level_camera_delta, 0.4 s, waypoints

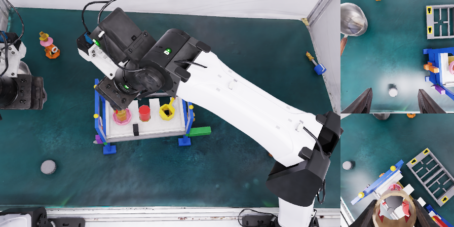R -103 487 303, -47 82 31, 57 2 82, 51. L -294 502 283, 0 92 40, 100 -1 1, 61. Camera 724, 4 90 44, 100 -5 0

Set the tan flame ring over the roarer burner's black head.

R502518498498499492459 L500500500499500500499
